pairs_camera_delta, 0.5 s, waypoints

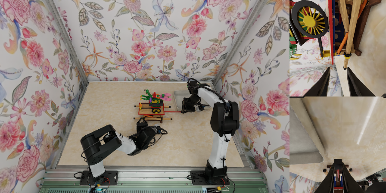R 272 104 966, -27 62 74, -2 76 -65, 15. L -17 162 891, -4 -56 83, 2 83 56, 39. Camera 876, 1 -64 -77

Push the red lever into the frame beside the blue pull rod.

R: position x=-14 y=-5 z=-3 rotation rx=+0.4 ry=-0.9 rz=+0.4 grip=-15 | L: position x=+0 y=+0 z=+0 rotation rx=+0.1 ry=+0.0 rz=+0.1 grip=+1
